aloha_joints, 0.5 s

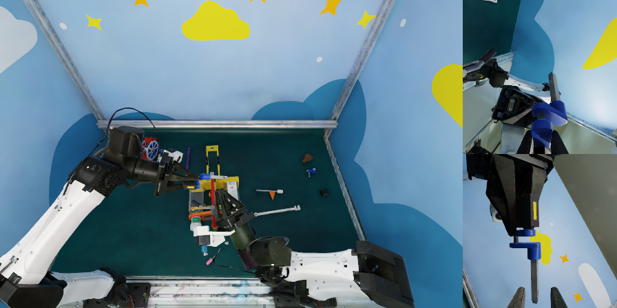R joints 77 65 25 76 39 -97, 183 -37 350, 78 46 43, -21 -45 87, 22. L joints -25 76 85 -48 63 -74, 216 37 369, -5 -95 -30, 33 -30 90, 16. Camera -99 -61 871, 63 -1 -78, -1 -100 0
[-0.445, 1.322, 1.479, -0.833, 1.093, -1.299, 0.17, 1.340, 1.142, 0.429, 1.319, 0.678, -1.698, 0.25]

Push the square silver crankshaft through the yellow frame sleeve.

[-0.373, 1.335, 1.361, -0.693, 1.124, -0.828, 0.00, 1.338, 1.143, 0.420, 1.333, 0.668, -1.706, 0.25]
